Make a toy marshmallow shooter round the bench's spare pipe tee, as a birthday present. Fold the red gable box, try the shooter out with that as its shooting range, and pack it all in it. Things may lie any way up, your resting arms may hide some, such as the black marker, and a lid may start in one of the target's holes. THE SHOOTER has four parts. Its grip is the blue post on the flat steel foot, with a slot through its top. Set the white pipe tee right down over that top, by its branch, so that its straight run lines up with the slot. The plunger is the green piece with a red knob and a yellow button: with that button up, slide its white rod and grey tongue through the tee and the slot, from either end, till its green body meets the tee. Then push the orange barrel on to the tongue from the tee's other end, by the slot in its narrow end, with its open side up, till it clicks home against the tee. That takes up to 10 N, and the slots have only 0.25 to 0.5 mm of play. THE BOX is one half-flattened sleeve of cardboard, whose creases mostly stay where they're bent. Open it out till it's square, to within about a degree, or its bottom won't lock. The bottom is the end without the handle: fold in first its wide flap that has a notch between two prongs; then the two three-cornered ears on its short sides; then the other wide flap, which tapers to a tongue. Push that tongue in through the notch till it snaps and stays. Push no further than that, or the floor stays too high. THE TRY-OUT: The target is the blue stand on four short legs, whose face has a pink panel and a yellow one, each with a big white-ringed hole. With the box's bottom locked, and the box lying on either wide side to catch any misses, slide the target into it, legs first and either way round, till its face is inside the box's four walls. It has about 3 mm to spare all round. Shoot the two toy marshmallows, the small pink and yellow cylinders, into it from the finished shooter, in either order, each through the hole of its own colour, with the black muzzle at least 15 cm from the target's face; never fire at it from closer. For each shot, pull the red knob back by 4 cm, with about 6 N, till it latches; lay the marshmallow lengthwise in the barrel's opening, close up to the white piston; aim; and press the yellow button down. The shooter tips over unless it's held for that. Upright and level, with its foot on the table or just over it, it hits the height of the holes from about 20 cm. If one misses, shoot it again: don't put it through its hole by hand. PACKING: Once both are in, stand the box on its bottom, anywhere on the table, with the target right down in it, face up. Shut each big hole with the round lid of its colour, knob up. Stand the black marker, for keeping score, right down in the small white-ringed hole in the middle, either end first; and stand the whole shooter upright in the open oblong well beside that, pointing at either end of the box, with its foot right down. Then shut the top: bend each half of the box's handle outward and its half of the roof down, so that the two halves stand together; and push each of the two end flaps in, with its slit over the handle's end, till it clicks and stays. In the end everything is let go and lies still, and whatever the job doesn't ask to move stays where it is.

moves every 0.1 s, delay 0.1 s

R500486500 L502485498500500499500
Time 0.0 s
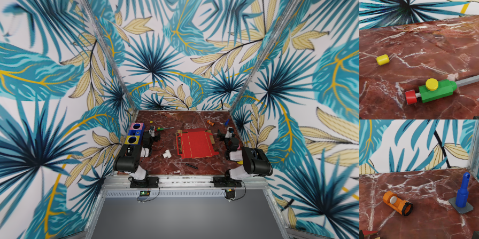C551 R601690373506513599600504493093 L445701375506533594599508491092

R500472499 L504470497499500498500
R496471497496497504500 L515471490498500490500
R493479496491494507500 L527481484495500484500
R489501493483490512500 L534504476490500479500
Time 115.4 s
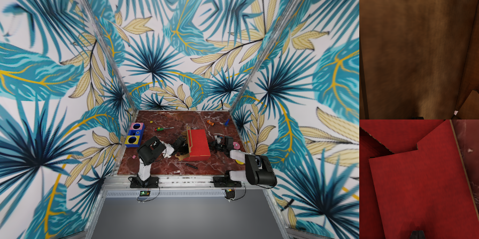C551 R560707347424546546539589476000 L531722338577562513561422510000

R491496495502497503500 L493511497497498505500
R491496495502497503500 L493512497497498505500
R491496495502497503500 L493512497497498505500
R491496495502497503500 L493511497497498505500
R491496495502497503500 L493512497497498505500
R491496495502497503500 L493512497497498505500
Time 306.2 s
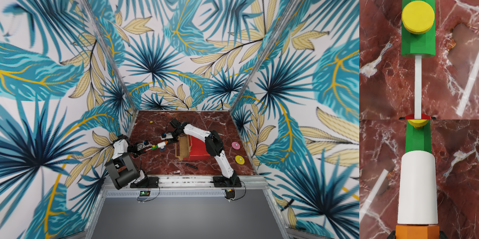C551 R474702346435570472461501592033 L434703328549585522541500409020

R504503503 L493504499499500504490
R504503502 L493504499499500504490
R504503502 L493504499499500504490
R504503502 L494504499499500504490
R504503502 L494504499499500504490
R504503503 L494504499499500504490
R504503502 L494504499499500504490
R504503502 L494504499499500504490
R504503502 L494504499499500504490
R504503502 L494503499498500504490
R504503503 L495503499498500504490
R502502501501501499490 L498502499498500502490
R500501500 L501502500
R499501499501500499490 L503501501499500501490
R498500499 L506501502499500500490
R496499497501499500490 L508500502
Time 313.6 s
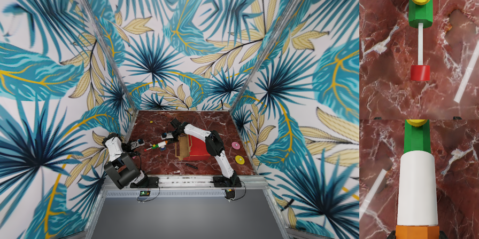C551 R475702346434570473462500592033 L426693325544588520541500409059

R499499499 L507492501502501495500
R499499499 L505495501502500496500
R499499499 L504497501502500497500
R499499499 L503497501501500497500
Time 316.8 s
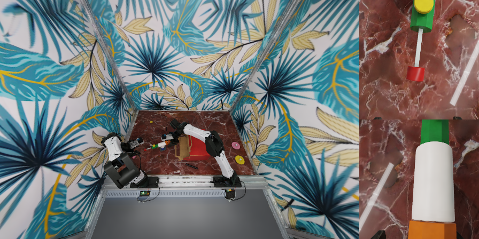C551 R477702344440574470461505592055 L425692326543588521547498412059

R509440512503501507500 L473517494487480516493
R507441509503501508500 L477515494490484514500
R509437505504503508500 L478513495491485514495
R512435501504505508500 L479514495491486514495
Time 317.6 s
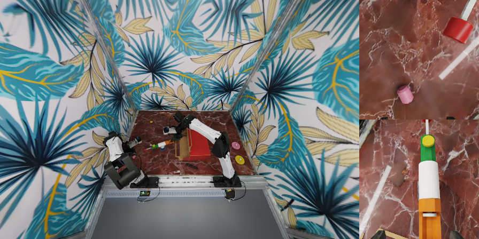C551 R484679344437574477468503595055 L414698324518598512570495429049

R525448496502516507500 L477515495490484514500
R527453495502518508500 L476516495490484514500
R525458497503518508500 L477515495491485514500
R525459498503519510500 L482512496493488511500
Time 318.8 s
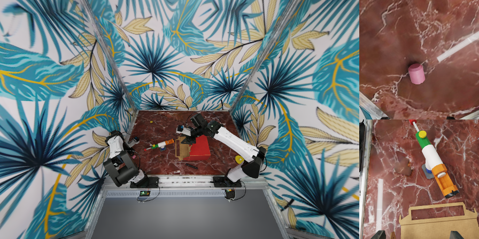C551 R506660332431572502507503600055 L407702323503600502583498444049

R504477506505507510500 L495505499499498504500
R504479506505506510500 L495505499499498504500
R505479506505506510500 L495505499499498504500
R504478505505505510500 L495505499499498504500
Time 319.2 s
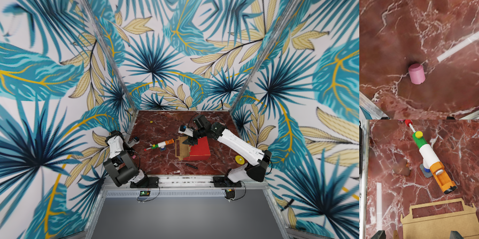C551 R509658331430571507513503599055 L407702323503600502583498444048

R501479507505504509500 L495505498499498504500
R499479508505503509500 L495504499499498504500
R497482509505502508500 L496502500499499503500
R497482508505501508500 L497501500
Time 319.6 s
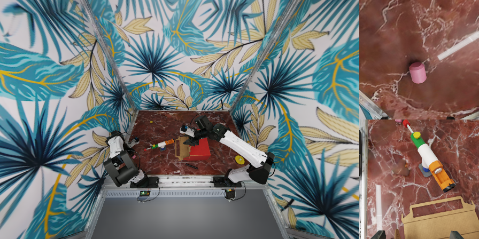C551 R510657330429570509516503599055 L406703322501600501584499445049

R497482508505501508500 L498501500
R497482508505501508500 L498501500
R497482508505501508500 L498501500
R497482508505501508500 L498501500
R497482508505501508500 L498501500
R497482508505501508500
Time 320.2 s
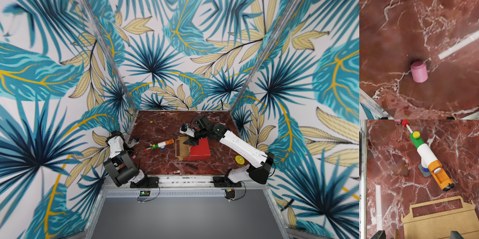C551 R510657331429570509516503599055 L405703322500600501584500445048

R497483506505500508500
R497487504504500506500
R497492501502499504500
R497496500
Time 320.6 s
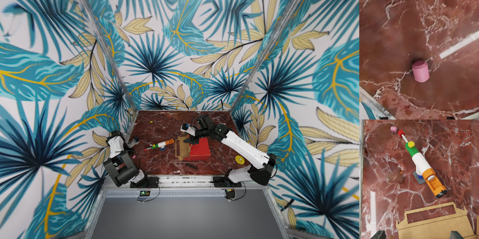C551 R510653332426566513517500598055 L405703322499600500584501446048

R498498500
R498498500
R498498500
R498498499
R498498500
R498498499
R498499499
R498499499
R498499499
R498499499
R498499498 L502511501500493500500
R498499499 L504523502501486500500
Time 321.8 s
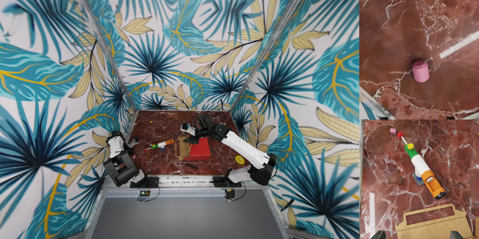C551 R510653333426565514517499598055 L405704322499600500584501446048

R498499499 L504531503501485500500
R498499499 L500530505501487500500
R498499499 L496524508502490501500
R498499499 L495520509503493502500
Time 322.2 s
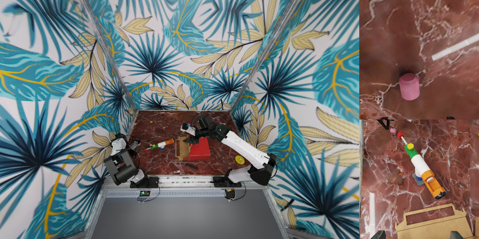C551 R510653333426565514517499598055 L408713321501600498590498456048

L496516507503496502500
L496514506503498501500
L496512505
L497509505
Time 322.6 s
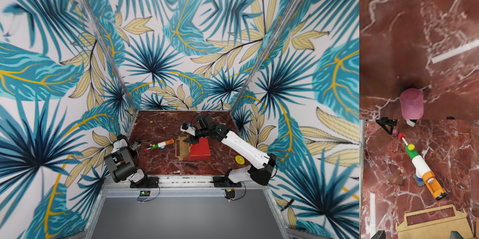C551 R509653333425565513517499599055 L407718322500600499592499460048

L498508504
L498508504
L499510503
L499509502
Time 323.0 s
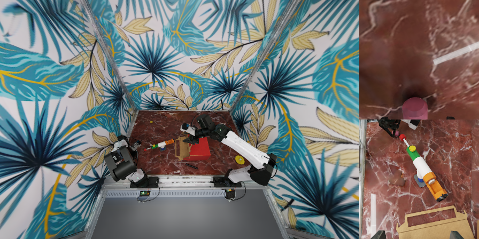C551 R509653332425564512516500599055 L407721323500600500592500460048

L499506502
L499502503
L499501503
L499501502
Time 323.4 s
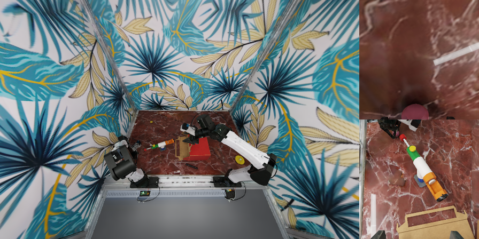C551 R509652332425564512516500599055 L407722323499600500592501460048

L499501502
L500501502
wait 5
L500500501500499500495
L500500501500499500495
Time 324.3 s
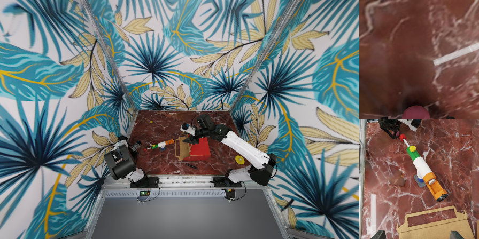C551 R509652332425564512516500599055 L406722323500600500592501460047

L500499501501500500490
L499499501501500500490
L500499501500500500490
L500499501500500500490
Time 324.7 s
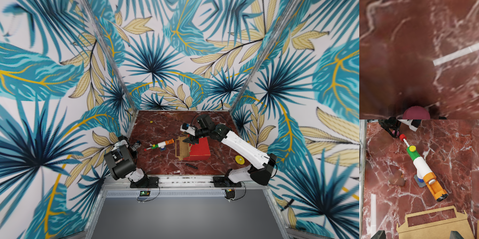C551 R509653332425564512516500599055 L406722323499600500592501461034

L500499501500500500490
L500500501500500500490
L500499501500500500490
L500499501500501500490
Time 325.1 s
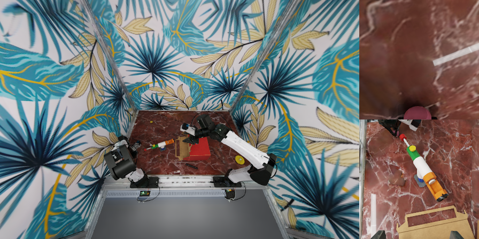C551 R509653332425565512516500599055 L406722323500600500592501461021

L500499501500501500490
L500499501500501500495
L500499501500501500495
L500499501500501500495
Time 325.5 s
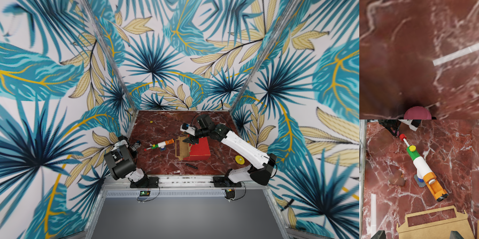C551 R509653332425565512516500599055 L406722323500600500592501461020

L500499501500501500505
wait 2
L499489501
L499479501
L503470508501502500500
L508464513501505500500
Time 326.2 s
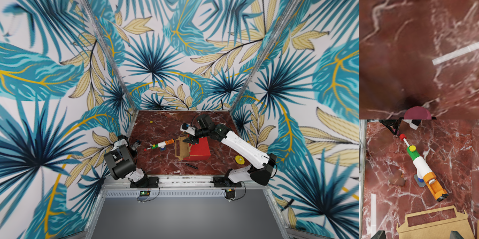C551 R509653332425565512516500599055 L406720324500600500592500461020

L517466521501508500500
L523471525500509500500
L527477525499509499500
L528480523498508499500
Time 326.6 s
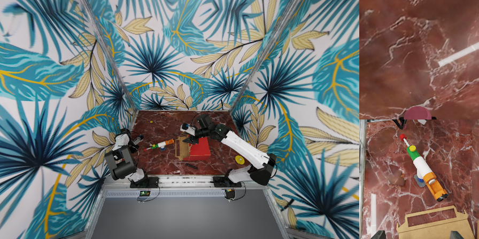C551 R509653332425565512516500599055 L411710333499600502586502450020

L529483522498507499500
L529484520498507499500
L531483518498507500500
L532483517498506500500
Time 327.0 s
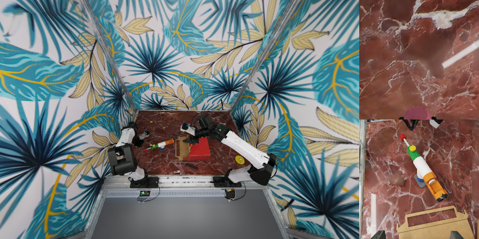C551 R509653332425565512516500599055 L421704342499600502579502439020

L532484516498506500500
L532484514498506500500
L533485512498506500500
L535484510499506500500
